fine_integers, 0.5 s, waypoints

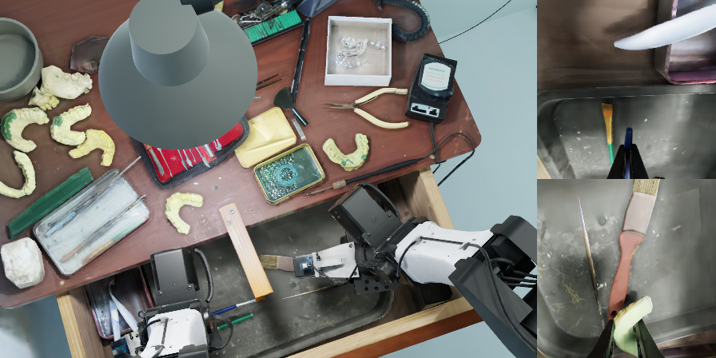R 308 -70 -112, 12 18 -98, 98 -19 8, 22. L 300 191 -108, 9 -2 -100, 100 2 9, 6. Camera 189 109 1065, 24 -8 -97, -32 -95 0
30833,-7023,-11238,-23531,-19551,-3234,2182,29995,19100,-10827,21444,21880,759,599

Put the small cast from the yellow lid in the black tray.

33051,-5800,-13308,-23933,-19560,-4334,3405,30591,17664,-14033,20933,21835,961,2099
